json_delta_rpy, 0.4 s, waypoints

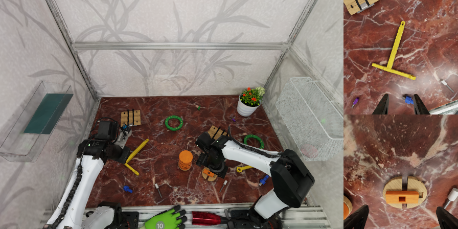R 203 -131 46, 0 0 -100, -51 -86 0, 93. L 234 263 181, 40 -15 -90, -35 -94 0, 33. Camera -124 66 885, 63 -1 -78, -1 -100 1

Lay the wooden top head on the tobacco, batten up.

{"right": {"position": {"x": 9.4, "y": -12.3, "z": -19.5}, "rotation": {"roll": 0.3, "pitch": -0.1, "yaw": 0.4}}, "left": {"position": {"x": -0.2, "y": 0.0, "z": -0.5}, "rotation": {"roll": 0.1, "pitch": -0.1, "yaw": 0.0}, "grip": 0.36}}
